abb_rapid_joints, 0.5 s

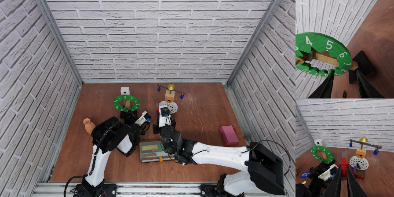R joints 63 85 47 28 50 8, 303 -5 256, 97 20 -13, 20 -98 -1, 13. L joints -36 124 35 83 -46 57, 411 151 84, 98 17 -9, 1 -50 -87, 52. Camera -108 50 896, 62 0 -79, 0 -100 0
T_ROB_R: MoveAbsJ [63.3,84.7,46.8,27.5,50.4,8.4], vmax, fine, tool0;
T_ROB_R: g_MoveTo 12.7;
T_ROB_L: MoveAbsJ [-36.2,123.5,34.8,82.8,-45.6,56.7], vmax, fine, tool0;
T_ROB_L: g_MoveTo 52.0;

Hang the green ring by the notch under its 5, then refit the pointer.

T_ROB_R: g_MoveTo 0.0;
T_ROB_L: MoveAbsJ [-33.8,124.6,38.8,80.2,-42.7,56.7], vmax, fine, tool0;
T_ROB_L: g_MoveTo 52.2;
